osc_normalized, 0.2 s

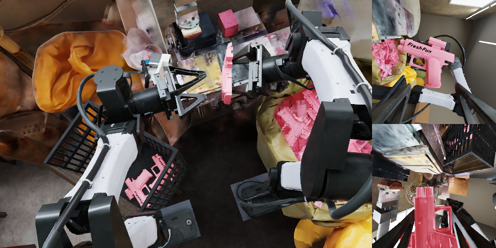R 279 -130 114, 40 80 -44, -92 37 -14, 64. L 252 -50 165, -2 -100 -6, 8 -6 100, 82. Camera -10 0 694, 34 1 -94, -30 -94 -12

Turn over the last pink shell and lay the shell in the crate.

[0.000, 0.000, 0.000, 0.000, 0.000, 0.000, -0.05, -0.017, -0.026, -0.007, -0.004, -0.035, -0.025, -0.79]
